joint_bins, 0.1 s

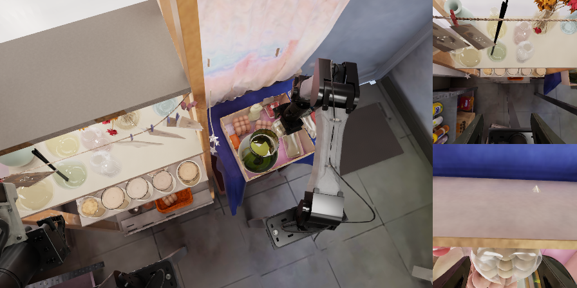R joints -29 171 95 -21 -8 56, 338 -395 -297, -2 17 -98, -100 -8 1, 74. L joints 26 50 70 -82 13 22, 171 270 255, 52 -1 -85, 0 -100 1, 54. Camera 70 -3 751, 26 -11 -96, -36 -93 1

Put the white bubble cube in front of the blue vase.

128 128 128 129 128 128 195 128 128 128 128 128 128 152
